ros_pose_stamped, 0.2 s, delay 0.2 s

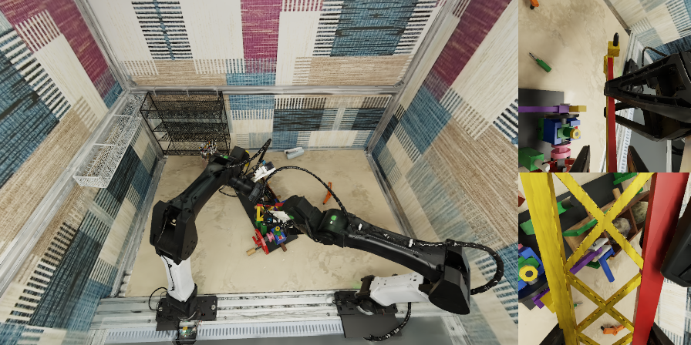R 259 -54 199, 67 22 -71, 74 -7 67, 61. L 285 12 231, -29 -81 -52, -65 -23 73, 30. Camera -111 61 889, 62 -2 -78, -3 -100 0
right_pose: {position: {x: 0.2588, y: -0.0543, z: 0.1993}, orientation: {x: 0.648, y: 0.659, z: 0.340, w: 0.173}}
right_gripper: {position: 0.0611}
left_pose: {position: {x: 0.2854, y: 0.0123, z: 0.2305}, orientation: {x: 0.783, y: -0.381, z: 0.051, w: 0.489}}
left_gripper: {position: 0.0295}

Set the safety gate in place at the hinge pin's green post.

right_pose: {position: {x: 0.2586, y: -0.0546, z: 0.1991}, orientation: {x: 0.648, y: 0.660, z: 0.338, w: 0.173}}
right_gripper: {position: 0.0207}
left_pose: {position: {x: 0.2792, y: 0.0059, z: 0.2262}, orientation: {x: 0.785, y: -0.382, z: 0.055, w: 0.485}}
left_gripper: {position: 0.0302}
